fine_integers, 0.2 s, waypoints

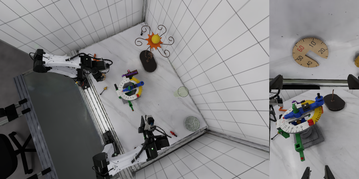R 326 -223 211, 23 83 -51, 90 -38 -22, 23. L 152 238 68, -3 -5 -100, 10 -99 4, 98. Camera 297 -149 976, 8 16 -98, 89 -45 0
32604,-22329,21067,-19531,-11191,-9113,2278,15178,23837,6822,30907,1589,-537,9802

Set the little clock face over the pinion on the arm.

32242,-22044,20808,-19462,-11064,-8858,2282,15651,24231,6071,31260,1623,-128,9772
